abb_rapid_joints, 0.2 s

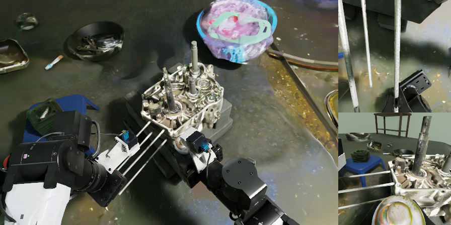R joints 39 44 21 16 -4 -4, 244 20 251, 73 67 -12, 68 -73 6, 46. L joints 6 56 64 -88 13 41, 154 168 214, 20 -20 -96, -60 -80 4, 5. Camera -15 -7 738, 58 10 -81, 6 -99 -8
T_ROB_R: MoveAbsJ [38.6,44.4,21.3,16.0,-3.9,-4.3], vmax, fine, tool0;
T_ROB_R: g_MoveTo 46.0;
T_ROB_L: MoveAbsJ [6.3,56.2,64.2,-87.7,12.9,41.1], vmax, fine, tool0;
T_ROB_L: g_MoveTo 5.0;

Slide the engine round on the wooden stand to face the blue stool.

T_ROB_R: MoveAbsJ [40.4,46.2,21.6,18.3,-3.2,-4.1], vmax, fine, tool0;
T_ROB_R: g_MoveTo 1.4;
T_ROB_L: MoveAbsJ [8.9,55.9,67.9,-90.6,12.4,43.5], vmax, fine, tool0;
T_ROB_L: g_MoveTo 0.0;
